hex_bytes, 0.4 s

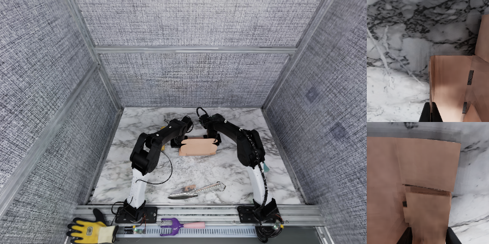R 182 856 501, 11 99 -4, 99 -11 4, 36. L -29 846 493, -4 99 11, 100 3 4, 2. Camera 881, 0 77 64, 100 0 0

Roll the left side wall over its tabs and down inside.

8318AA86C97C7F27DAA6A8017FF805800800800FFF
